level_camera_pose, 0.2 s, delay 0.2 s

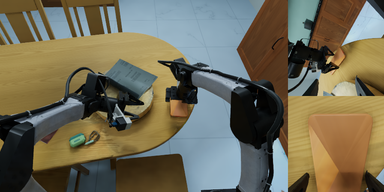R 164 687 422, 0 99 15, 100 1 -7, 92. L -22 569 311, 93 38 0, -34 83 -45, 58. Camera 709, 0 83 55, 100 0 0
R541672356500599515600501493092 L495642328593538500466583455058

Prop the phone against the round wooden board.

R542674354500599513600500493092 L495642328593538500466583456057
